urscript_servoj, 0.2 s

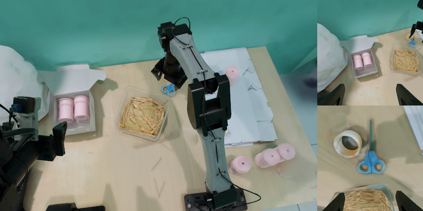R joints 11 137 123 -81 -7 51, 435 -131 71, -10 10 -99, -66 -75 -1, 77. L joints -2 44 65 -59 7 9, 226 203 314, 78 -15 -60, -22 -97 -6, 81. Camera 14 -44 849, 39 -5 -92, -12 -99 0
servoj([0.1843, 2.3906, 2.1456, -1.4083, -0.1171, 0.8901]) # right
rq_move(41) # right
servoj([-0.0262, 0.7687, 1.1378, -1.0271, 0.1210, 0.1644]) # left
rq_move(32) # left

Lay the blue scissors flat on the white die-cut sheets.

servoj([0.1783, 2.3988, 2.1522, -1.4106, -0.1133, 0.8845]) # right
rq_move(38) # right
servoj([-0.0286, 0.8189, 1.1128, -1.0096, 0.1071, 0.1787]) # left
rq_move(29) # left
